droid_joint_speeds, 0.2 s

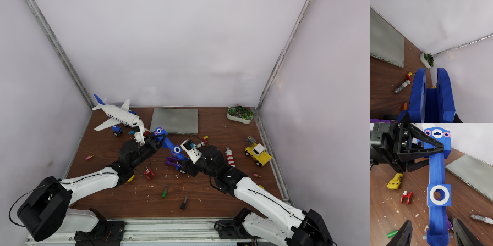R joints 40 59 37 -6 -10 -3, 248 -57 205, 56 69 -45, 77 -64 -2, 54. L joints -36 80 35 37 3 -65, 344 44 220, 77 -62 -12, -18 -40 90, 30. Camera -120 -53 896, 63 -1 -78, -1 -100 1

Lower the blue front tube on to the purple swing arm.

[-0.02, 0.08, -0.02, 0.09, -0.02, 0.03, 0.42, -0.04, 0.04, -0.09, 0.14, 0.01, -0.09, 0.83]
